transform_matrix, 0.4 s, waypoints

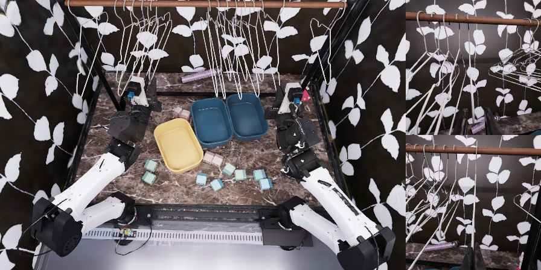R 313 -213 405, 98 8 19, 8 -100 2, 3. L 338 187 403, 95 -18 27, -18 -98 -3, 20. Camera -170 9 961, 49 1 -87, 3 -100 0
right matrix: -0.188 0.077 0.979 0.313 0.006 -0.997 0.080 -0.213 0.982 0.021 0.187 0.405; gripper: 0.003
left matrix: -0.271 -0.176 0.946 0.338 0.020 -0.984 -0.178 0.187 0.962 -0.029 0.270 0.403; gripper: 0.020

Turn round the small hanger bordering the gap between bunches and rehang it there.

right matrix: -0.193 0.073 0.979 0.313 -0.012 -0.997 0.072 -0.288 0.981 0.002 0.193 0.402; gripper: 0.000
left matrix: -0.283 -0.165 0.945 0.343 0.041 -0.986 -0.160 0.191 0.958 -0.006 0.286 0.410; gripper: 0.019
